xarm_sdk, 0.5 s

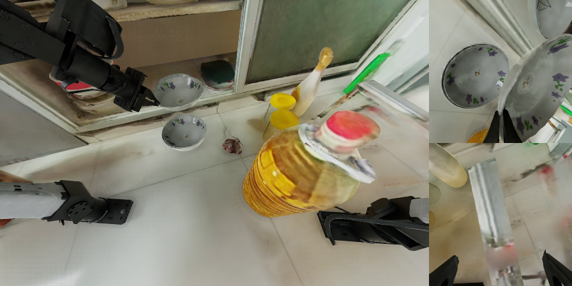R 271 -573 324, 48 -4 -88, -3 -100 3, 92. L 291 220 222, 49 -27 -83, 72 -42 56, 3. Camera -20 6 459, 56 6 -82, 6 -100 -3
right.set_servo_cartesian([270.7, -572.8, 324.1, 178.0, -28.7, -0.7])
right.set_gripper_position(850)
left.set_servo_cartesian([291.4, 220.4, 222.1, 146.0, -0.5, 59.9])
left.set_gripper_position(25)

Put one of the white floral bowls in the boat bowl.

right.set_servo_cartesian([270.7, -572.8, 324.2, 178.0, -28.8, -0.7])
left.set_servo_cartesian([370.2, 185.9, 240.7, 140.8, -1.5, 75.4])
left.set_gripper_position(0)
